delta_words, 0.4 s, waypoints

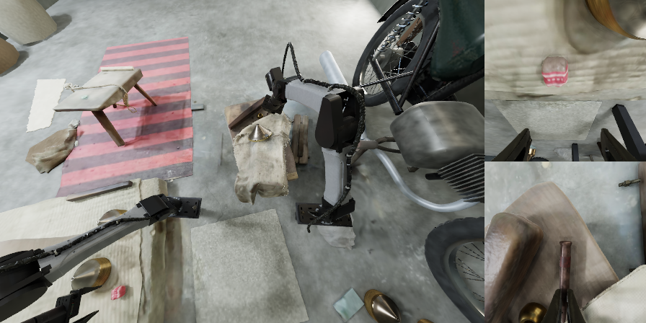R 131 567 545, -8 91 42, 93 22 -30, 8. L -550 640 -265, 26 96 6, -24 0 97, 70. Camera 884, -2 92 40, 100 3 0

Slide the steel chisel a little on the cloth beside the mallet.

R left 8 down 2 away 6 tipaway 2 tipleft 1 close 8 L down 1 tipaway 0 open 1
